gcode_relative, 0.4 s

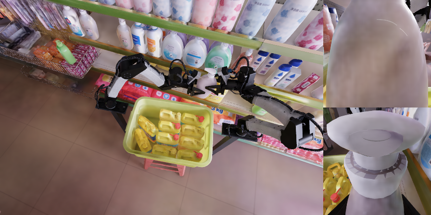R 155 -156 381, 6 97 -22, 100 -7 -4, 66. L 153 -144 332, -8 -100 3, -100 8 6, 68. Camera -407 -17 1077, 45 10 -89, 22 -98 0

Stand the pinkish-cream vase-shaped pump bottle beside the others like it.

T1 G91 G1 X1.0 Y1.2 Z9.3 A1.4 B-1.6 C0.3 S93.7
T2 G91 G1 X0.9 Y2.1 Z-17.3 A3.1 B1.2 C0.4 S27.7
